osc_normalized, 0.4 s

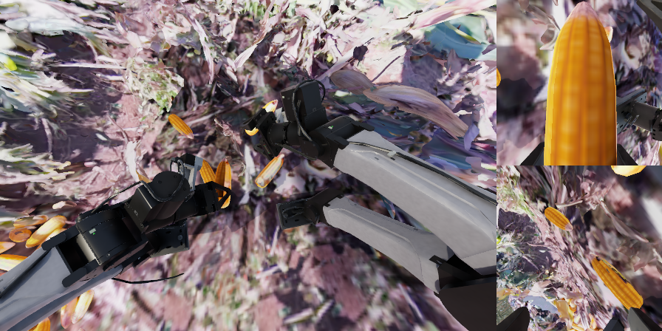R 246 -89 280, 40 56 -73, -59 -44 -67, 78. L 96 22 272, 16 -69 -70, 0 -71 70, 49. Camera 48 -14 715, 24 -11 -96, -18 -98 7

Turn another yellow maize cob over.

[-0.124, -0.063, -0.033, -0.245, 0.034, -0.039, -0.70, -0.243, -0.017, -0.089, 0.215, -0.118, -0.154, 0.26]
